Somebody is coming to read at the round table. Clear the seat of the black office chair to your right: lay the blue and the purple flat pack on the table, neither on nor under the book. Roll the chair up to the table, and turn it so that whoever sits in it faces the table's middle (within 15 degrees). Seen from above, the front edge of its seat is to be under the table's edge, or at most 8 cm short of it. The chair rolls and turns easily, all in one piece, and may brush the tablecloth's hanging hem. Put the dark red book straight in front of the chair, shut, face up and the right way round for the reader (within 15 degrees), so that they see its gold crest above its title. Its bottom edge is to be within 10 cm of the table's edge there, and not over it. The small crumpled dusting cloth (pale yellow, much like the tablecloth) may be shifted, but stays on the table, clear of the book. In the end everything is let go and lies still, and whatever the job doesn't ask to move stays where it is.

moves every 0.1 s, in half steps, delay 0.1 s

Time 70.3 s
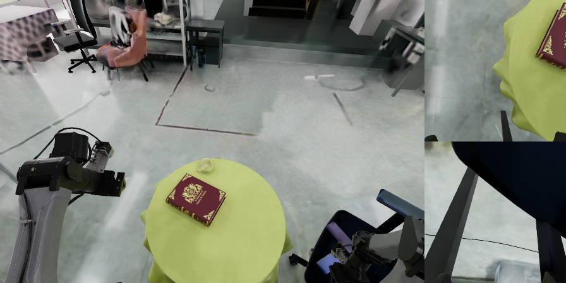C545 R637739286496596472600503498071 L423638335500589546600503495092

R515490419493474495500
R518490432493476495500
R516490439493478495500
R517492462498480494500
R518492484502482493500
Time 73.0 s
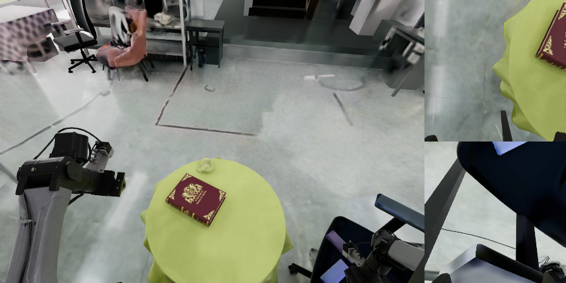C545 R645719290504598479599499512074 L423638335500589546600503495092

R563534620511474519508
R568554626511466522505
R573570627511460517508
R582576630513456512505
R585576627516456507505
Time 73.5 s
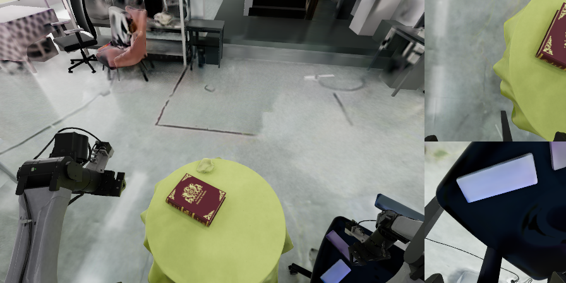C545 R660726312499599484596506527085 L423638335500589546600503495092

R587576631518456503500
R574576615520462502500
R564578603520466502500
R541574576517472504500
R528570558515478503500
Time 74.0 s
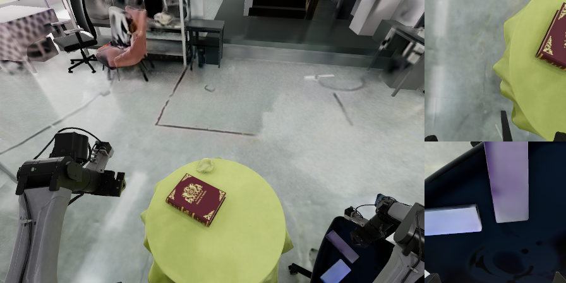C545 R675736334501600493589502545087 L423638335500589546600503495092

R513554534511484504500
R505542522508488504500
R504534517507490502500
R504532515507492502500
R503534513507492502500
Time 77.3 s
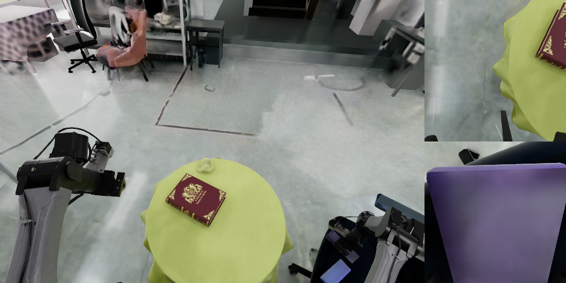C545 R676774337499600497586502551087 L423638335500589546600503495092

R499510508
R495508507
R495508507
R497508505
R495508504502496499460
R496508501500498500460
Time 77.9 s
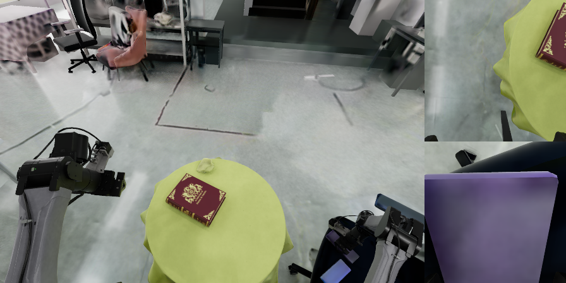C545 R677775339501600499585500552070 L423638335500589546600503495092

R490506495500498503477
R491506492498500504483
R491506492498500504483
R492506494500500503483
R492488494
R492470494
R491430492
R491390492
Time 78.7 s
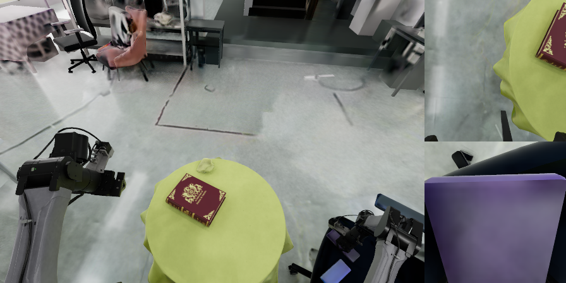C545 R675774337500600498585501553063 L423638335500589546600503495092

R496346498
R516306515
R528304526506502492490
R524324519505502493490
R508380501
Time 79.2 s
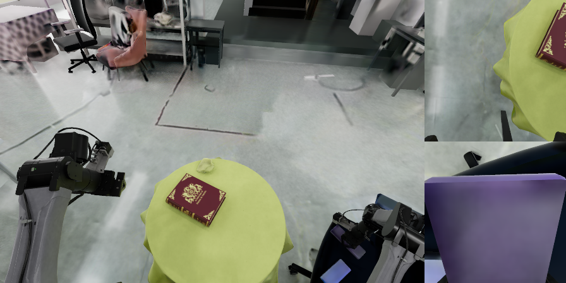C545 R675753339500600500584500554063 L423638335500589546600503495092

R501422489
R504438492
R510438499
R513438502503502495490
R514440504503502495490
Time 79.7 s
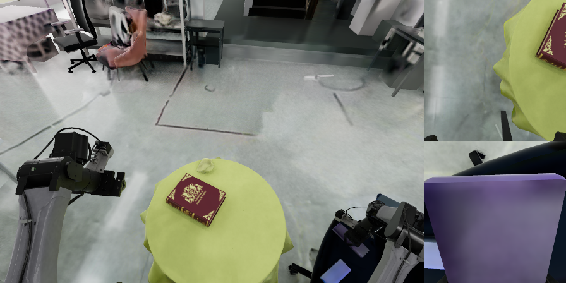C545 R674751337497600496584504554063 L423638335500589546600503495092

R516440507505502493490
R516448507505502493490
R514464504503502495490
R508484501
R503500495
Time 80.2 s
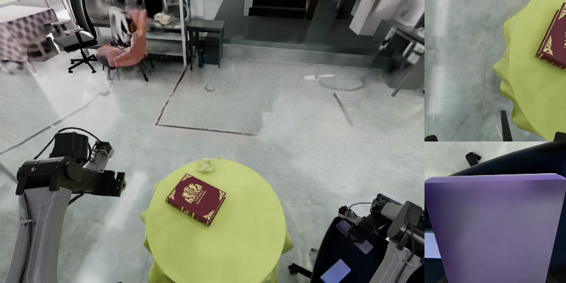C545 R675743339499600499584501554064 L423638335500589546600503495092

R502504496
R503504497
R503504497
R503504497
R503504497
R502504499
R502504499
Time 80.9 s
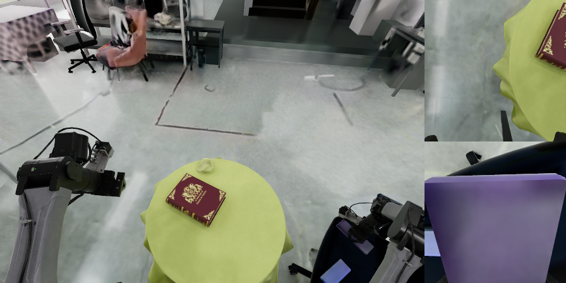C545 R675743339500600498584501554064 L423638335500589546600503495092

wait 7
R490484503500498500490
R480466507498494501490
R449432511496484501490
R423396518496474501490
R386372521494462502490
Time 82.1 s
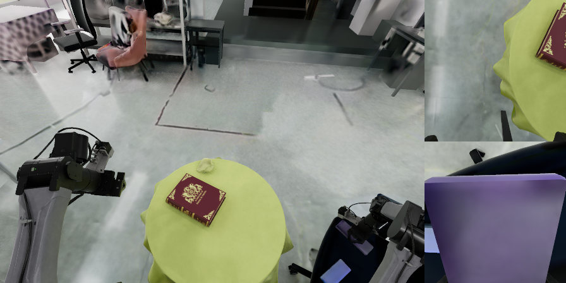C545 R671739339499600496582503557064 L423638335500589546600503495092

R365366517493454504490
R351382498488452508490
R343400479482452510490
R340414463479452510490
R338420454479452510490
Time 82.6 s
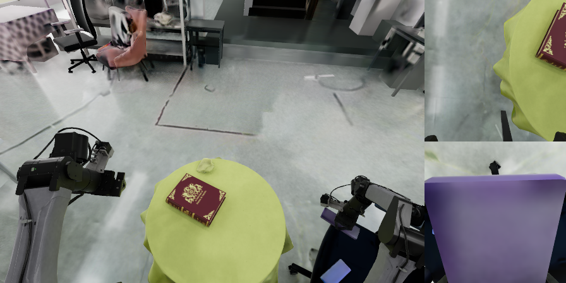C545 R639716343499600492558507581064 L423638335500589546600503495092

R337424450479452510490
R337428447481454511490
R336436445482454510490
R332442441482456510490
R327448442482458510490
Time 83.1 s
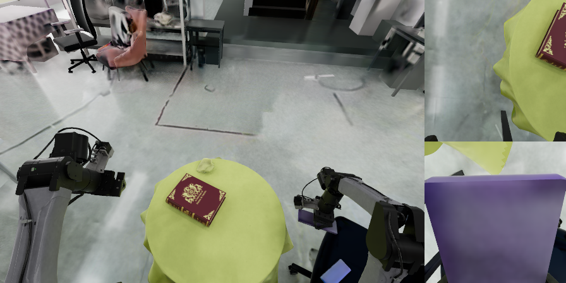C545 R610705338502599485530514594064 L423638335500589546600503495092

R327452445483462511490
R328456452486464512490
R327452466492466509490
R325458473495466510490
R325472470494468508490
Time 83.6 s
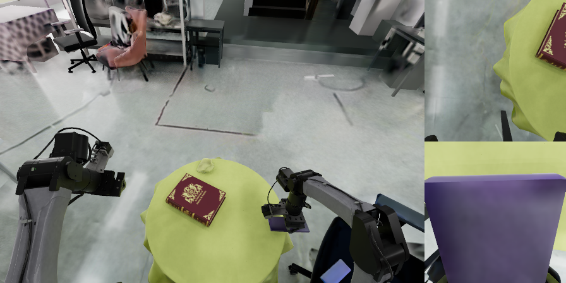C545 R575698333504599485497515599064 L423638335500589546600503495092

R330492461491468505490
R333504455491468502490
R335506448494468502490
R334506444498466504490
R342510435501466504490
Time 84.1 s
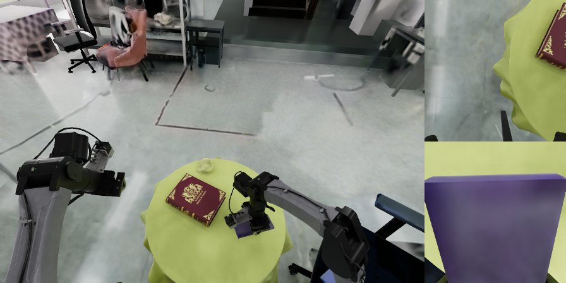C545 R540697327505599490469511594064 L423638335500589546600503495092

R348516429503466503490
R364524429503468503490
R376532432505470503490
R401540439506474500490
R416546451508478501490
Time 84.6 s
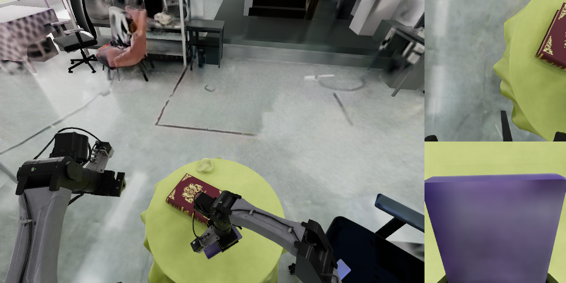C545 R512700312503600496445505583064 L423638335500589546600503495092

R436550468508486504490
R450554482508490506490
R463552497508496506490
R477558501
R481558503
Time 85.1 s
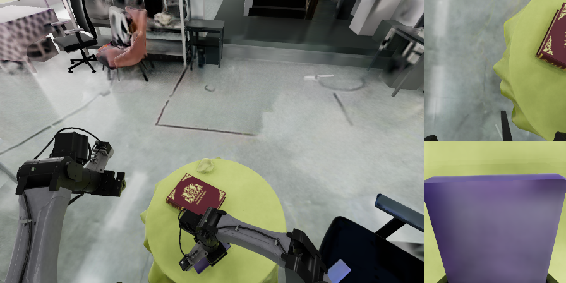C545 R505707307502600500439502579064 L423638335500589546600503495092

R483560501
R483554499
R485550497
R485540497
R486534496
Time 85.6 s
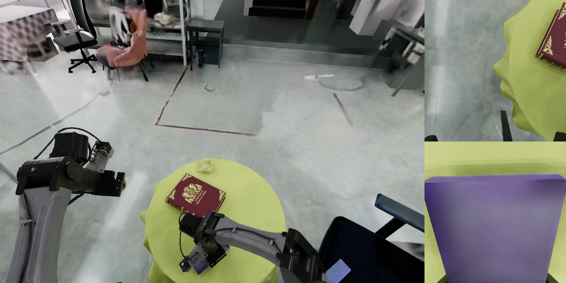C545 R504712308502600500439501579064 L423638335500589546600503495092

R488530495
R490528495
R490524495499500498514
R490520495499500498511
R490500495499500498519
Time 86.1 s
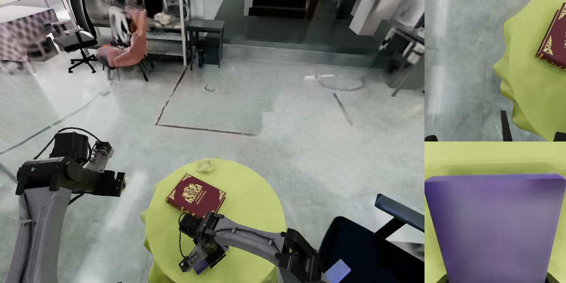C545 R504713307502600500438501579076 L423638335500589546600503495092

R492478496500500500509
R492440496500500500506
R496410495
R499400493
R508406488496500495500
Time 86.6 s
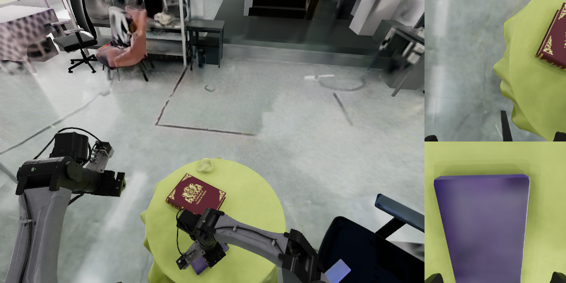C545 R500702309497600503438496579083 L423638335500589546600503495092

R520444483494500490500
R523478481492500488500
R520500483492500488500
R514504486495500491500
R508504488496500493500
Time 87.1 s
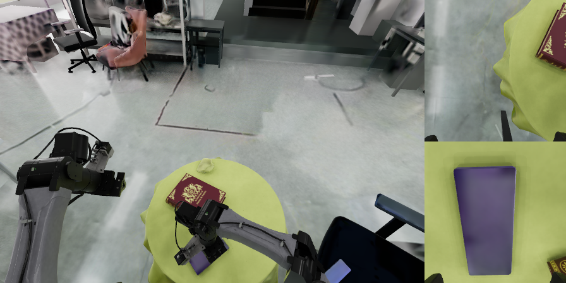C545 R502694308500600502438498579083 L423638335500589546600503495092

R505504490496500495500
R504504492
R499504496
R497504497
R499504498
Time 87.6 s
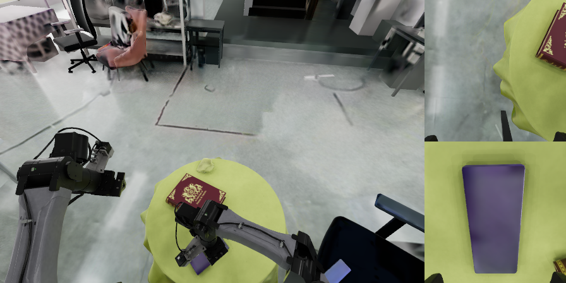C545 R503695308501600501438500579083 L423638335500589546600503495092

hold
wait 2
R515496508496512498500
R530492519495522497500
R562490536492544494500
R591488551488562492500
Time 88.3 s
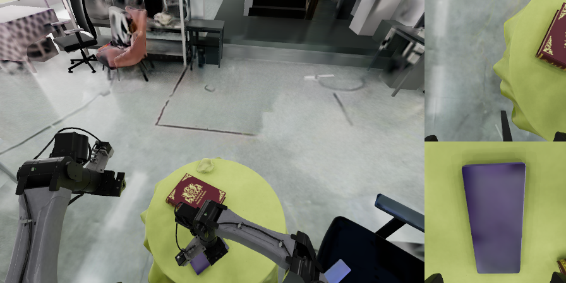C545 R505695309503600499444502583083 L423638335500589546600503495092

R623484558487578490500
R632466556488584495500
R634452544492586499500
R629454535496586501500
R632468522497586500500
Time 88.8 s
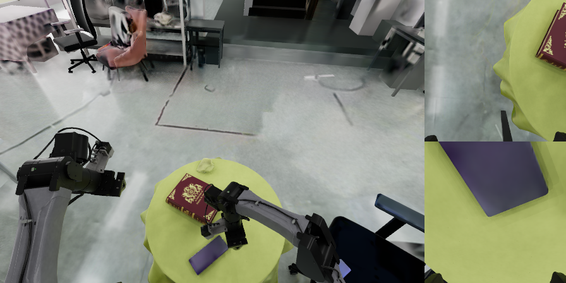C545 R537697319513598483500518598083 L423638335500589546600503495092

R631480518498588501500
R632490514501588502500
R632494511504588502500
R633500508508588501500
R630508505510586499500
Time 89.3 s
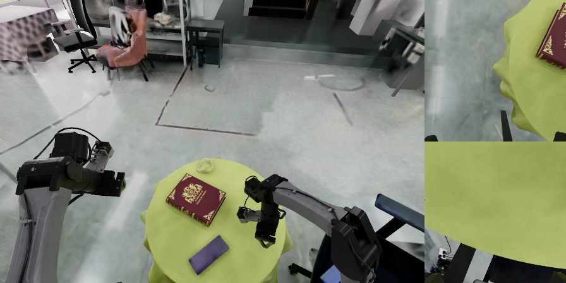C545 R568698318509595471555520581083 L423638335500589546600503495092

R627518505514586498500
R626526506516586497500
R623534511520586496500
R622540517523584493500
R622546523526584491505
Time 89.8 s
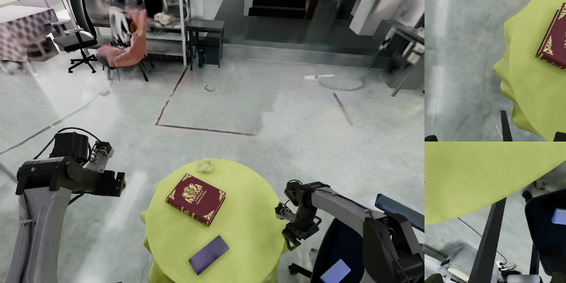C545 R595706315497595469592515538084 L423638335500589546600503495092

R620550527528582489505
R624554529530582485500
R628556530530580483500
R628558527529580478500
R632562522526580478500
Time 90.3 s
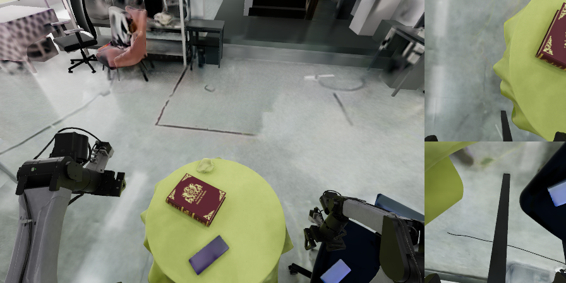C545 R616717316489597480599508489088 L423638335500589546600503495092

R631572509522582476500
R632580498517582477500
R627580489515582477500
R626578488516580476500
R612574484516574476500
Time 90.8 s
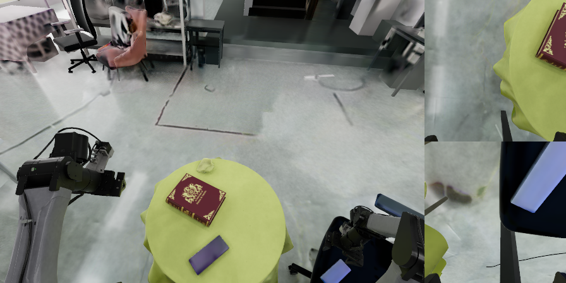C545 R638731312490599491579502439088 L423638335500589546600503495092

R601572480515568477500
R579558485512552480500
R565546490510538481500
R546526498509522482500
R530514501507512486500
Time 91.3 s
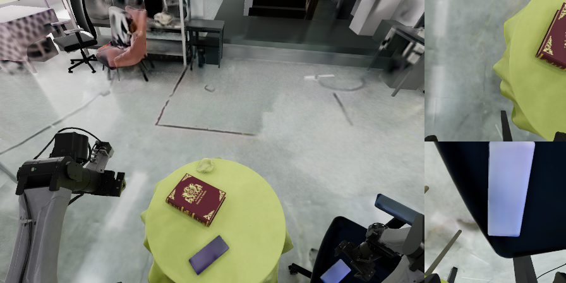C545 R651742308494600497555501416088 L423638335500589546600503495092

R521506500504506489500
R517504499502504490500
R516504497502502490500
R515504496502502490500
R513504494501502492500
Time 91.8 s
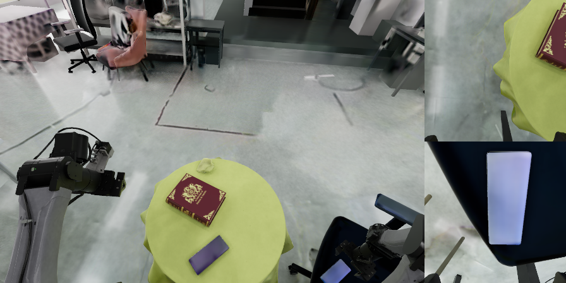C545 R652743309496600499553501415088 L423638335500589546600503495092

R512500495500502494500
R510498499
R506498500
hold
hold
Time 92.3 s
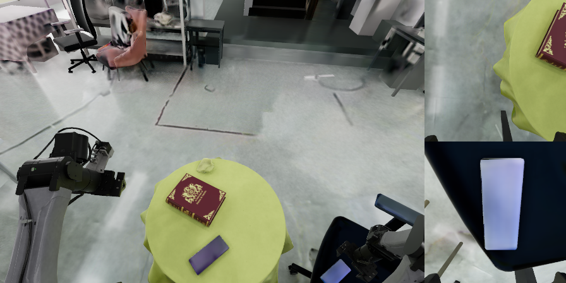C545 R653743309499600500553500415088 L423638335500589546600503495092

hold
R500518497
R502538496
R505574493
R508600491
R509612495
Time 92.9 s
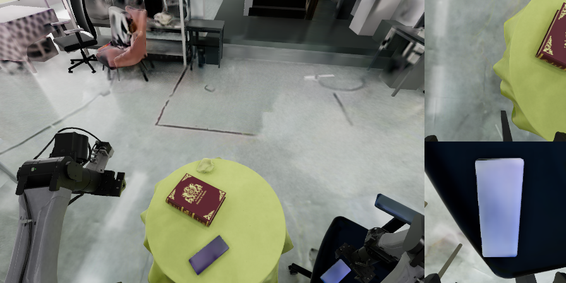C545 R653752306497600498551499414088 L423638335500589546600503495092

R516610507505496496500
R524592522508494494500
R532576531511494491500
R532554531511494491500
R524542525509494492500
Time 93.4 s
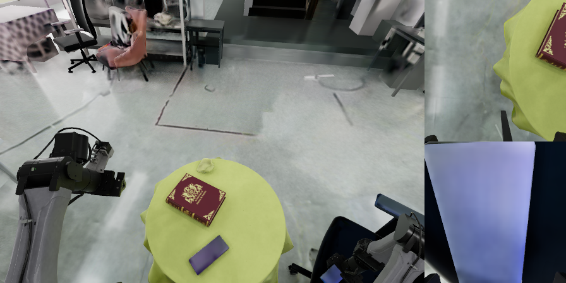C545 R652771304496600497550499413088 L423638335500589546600503495092

R517530520506494495500
R514524517505494496500
R512516514503494497500
R510512512503494497500
R508508509502494499500
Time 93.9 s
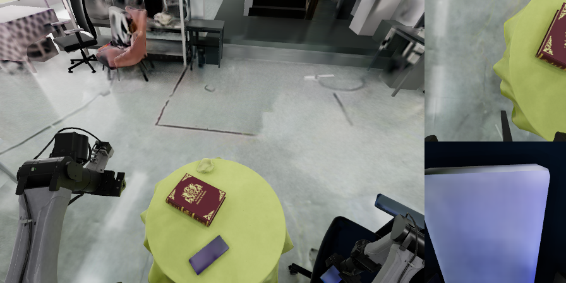C545 R654774306498600498550499413088 L423638335500589546600503495092

R508508509502494499500
R505508509502494499500
R505508509502494499500
R504506507502494499460
R504502505500496500460
